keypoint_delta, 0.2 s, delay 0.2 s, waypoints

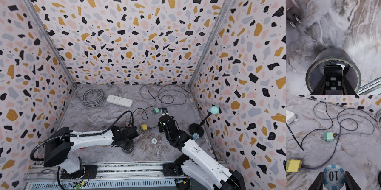R 160 723 401, -1 59 81, 98 -15 12, 38. L -82 833 281, 13 97 19, 84 0 -55, 27. Camera 887, 2 76 65, 100 -3 0

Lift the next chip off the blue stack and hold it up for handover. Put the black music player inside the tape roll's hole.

R497497501496492503487496504 L498508500511501491489500506
